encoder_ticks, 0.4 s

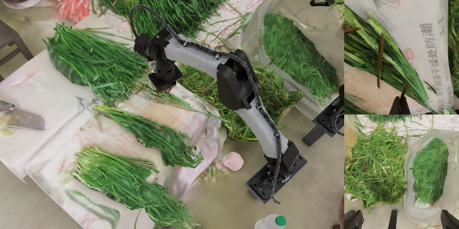R joints -13 78 99 -84 -5 -12, 277 -224 308, 46 -2 -89, 0 -100 2, 93. L joints 12 138 125 -80 0 21, 448 265 58, -5 -1 -100, -17 -99 1, 4. Camera 18 606 941, 35 -29 -89, -65 -76 0
1899,2933,3169,1093,1989,1910,93,2182,3620,3468,1143,2047,2290,4

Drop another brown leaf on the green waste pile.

1899,2933,3169,1093,1989,1910,93,2179,3598,3472,1139,2048,2282,0
